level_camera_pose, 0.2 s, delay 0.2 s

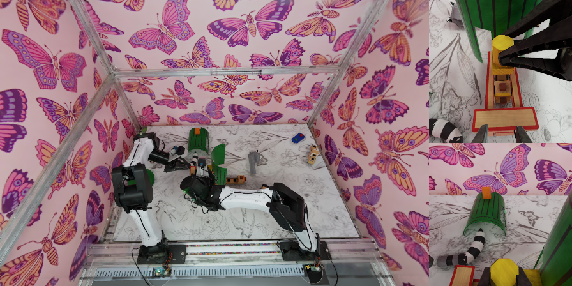R -58 713 431, -1 25 97, 100 0 1, 22. L -145 727 441, 83 56 -3, -4 -1 -100, 26. Camera 888, -1 78 62, 100 1 0
R486678358499525597600500501022 L464682360583556497496499400026

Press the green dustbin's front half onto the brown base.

R485686357499526597600499501000 L464682360583556496496499400026
